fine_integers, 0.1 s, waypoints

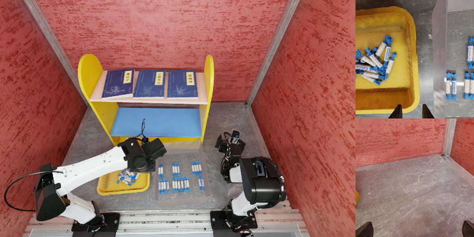R 372 -344 115, 95 -21 -23, -23 -97 -5, 93. L 196 86 159, 27 6 -96, 1 -100 -6, 22. Camera -118 -62 887, 63 0 -77, -1 -100 -1
37175,-34382,11491,23606,-3193,18819,9320,19619,8579,15871,-30549,-104,-4274,2155

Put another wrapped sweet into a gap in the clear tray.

37178,-34388,11501,23602,-3203,18826,9320,22273,12166,14652,-32926,1339,-5035,2106
